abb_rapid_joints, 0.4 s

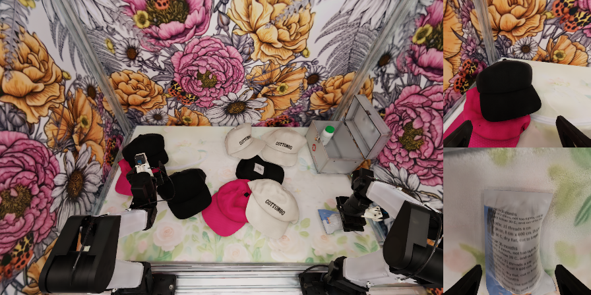R joints -24 87 47 -48 8 75, 209 -421 40, -3 -13 -99, -99 16 1, 80. L joints -1 84 21 50 -18 -3, 387 350 147, 93 29 -22, 30 -95 -2, 93. Camera -61 58 795, 64 -1 -76, -1 -100 0
T_ROB_R: MoveAbsJ [-24.1,87.3,46.9,-48.2,7.6,75.4], vmax, fine, tool0;
T_ROB_R: g_MoveTo 79.6;
T_ROB_L: MoveAbsJ [-0.5,84.5,21.1,49.8,-18.0,-3.1], vmax, fine, tool0;
T_ROB_L: g_MoveTo 93.2;

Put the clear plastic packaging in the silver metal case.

T_ROB_R: MoveAbsJ [-24.6,90.2,45.1,-42.6,7.4,74.4], vmax, fine, tool0;
T_ROB_R: g_MoveTo 79.7;
